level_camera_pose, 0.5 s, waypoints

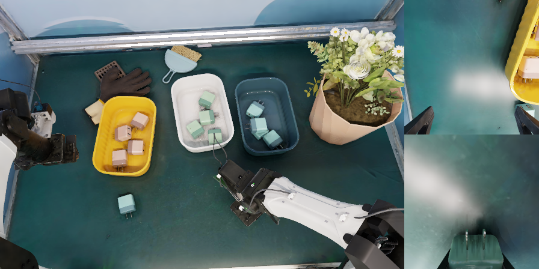R 115 834 121, 2 100 -1, 74 -1 67, 41. L -380 708 231, -4 99 12, 99 2 13, 92. Camera 847, -2 92 38, 100 2 0
R529708280502600499574499567041 L405677308496599512599502513092

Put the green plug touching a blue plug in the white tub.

R528693280501600499574500567025 L405677308496599512599502513093
